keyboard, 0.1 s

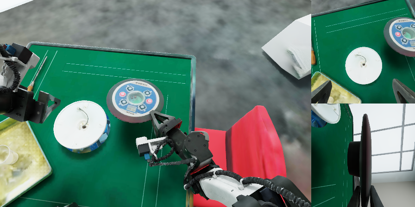R -8 540 244, -64 7 76, 9 -98 16, 15. L -289 395 231, 18 81 56, 94 3 -35, 94. Camera 698, 0 88 47, 100 0 0

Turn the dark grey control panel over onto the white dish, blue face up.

R> f1 i1 x15
